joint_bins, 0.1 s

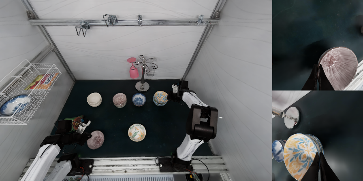R joints -12 105 75 -30 -21 8, 450 -336 93, 51 26 -82, -13 -92 -37, 5. L joints 8 44 24 -51 27 23, 163 252 55, 35 -41 -84, -39 -88 27, 5. Camera -62 -61 798, 64 -1 -76, -1 -100 0

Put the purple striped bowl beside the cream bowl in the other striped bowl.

128 128 128 128 128 128 0 115 141 144 130 124 116 0
